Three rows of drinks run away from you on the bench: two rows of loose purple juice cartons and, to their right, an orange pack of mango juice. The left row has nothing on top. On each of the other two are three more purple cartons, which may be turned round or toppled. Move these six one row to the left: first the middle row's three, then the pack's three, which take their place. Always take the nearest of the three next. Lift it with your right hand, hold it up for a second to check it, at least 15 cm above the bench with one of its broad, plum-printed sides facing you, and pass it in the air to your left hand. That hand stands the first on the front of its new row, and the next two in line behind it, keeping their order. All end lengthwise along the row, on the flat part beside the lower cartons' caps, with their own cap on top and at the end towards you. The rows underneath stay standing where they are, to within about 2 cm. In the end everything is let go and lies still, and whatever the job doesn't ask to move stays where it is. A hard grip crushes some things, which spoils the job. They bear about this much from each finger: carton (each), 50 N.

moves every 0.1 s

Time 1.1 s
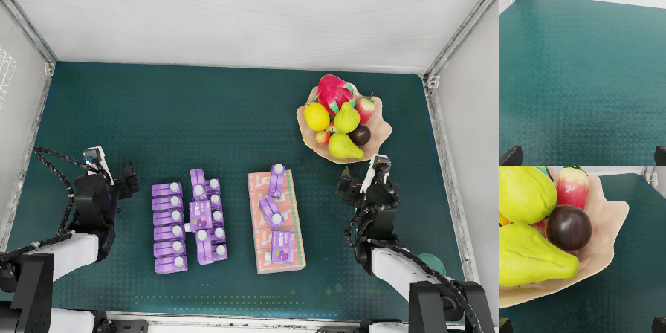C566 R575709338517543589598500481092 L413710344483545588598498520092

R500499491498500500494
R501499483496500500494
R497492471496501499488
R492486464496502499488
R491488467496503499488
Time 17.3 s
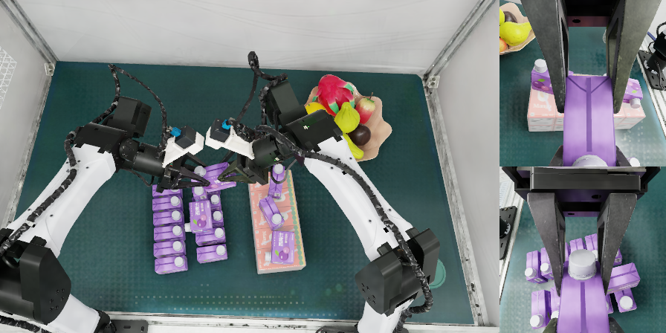C566 R486672322421559486500523597029 L481673321591540488498476403029

R500502501 L499500501501499500491
R500502501 L499500501500500500495
L499501500500500500495
L499500500500500500495
L499500500500500500506
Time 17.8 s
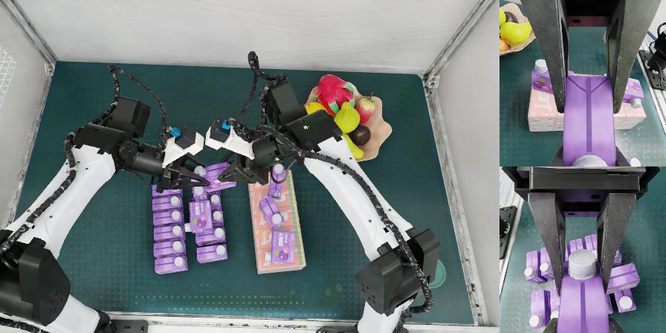C566 R486672322421559486500523597029 L481673321591540488498476403029

hold
hold
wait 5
R500501501500500499528
R500501501500500499528
R500502501500500499516
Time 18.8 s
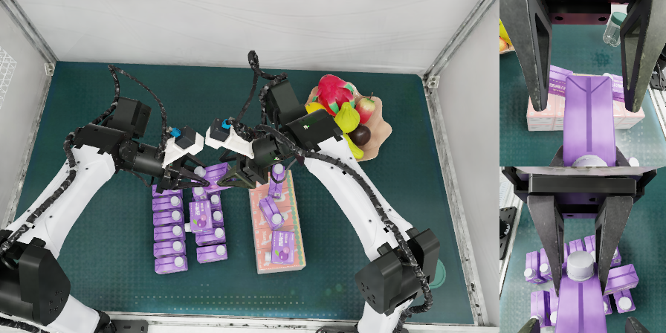C566 R486671323420559486500523597056 L481673321591540488498475403029

R501503500
R501503499
R501503500
R504501499 L499501502500496501500
R506499499 L498502503500492503500
R511493501 L494504500499486504500
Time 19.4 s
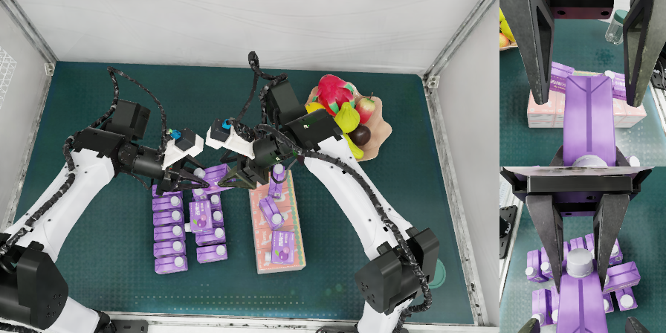C566 R487672322421560485501524597056 L481674320591541491502475403029

R515488504 L492503499499481505500
R518486503502503500500 L489504496498476506500
R520488500502505499500 L488505497498473507500
R512496495503510498500 L488507497498472507500
R505496493506514498500 L488508497498471507500
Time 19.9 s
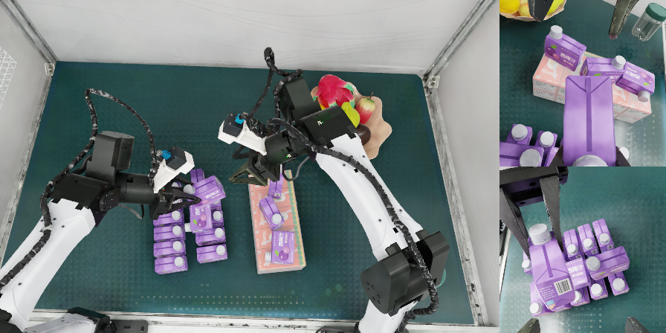C566 R494672324422562491509525596056 L475678313585551512529473408029

R498497490508517498500 L487509498498471507500
R491498490510517499500 L486508499498470507500
R488502488509517499500 L485507501499469507500
R489505490509517499500 L485506502500468507500
R490504493509518499500 L483506503500468507500
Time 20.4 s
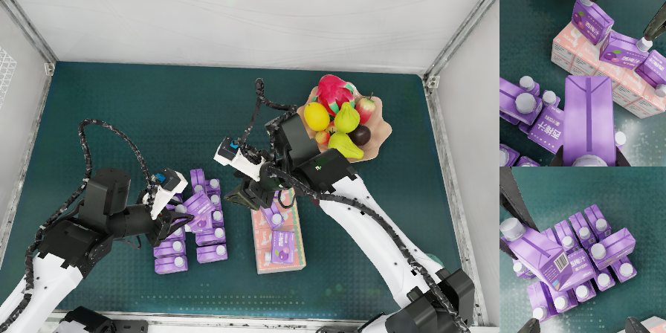C566 R492678316427568506528521594056 L470683305572561534558475423029

R491503494509519499500 L482505503500467507500
R491502493509519500524 L480505503500466507500
R491502493509519500524 L479507500500466507500
R491501493510519500513 L477508499500465507500
R491501494510520500500 L475508499500464507500
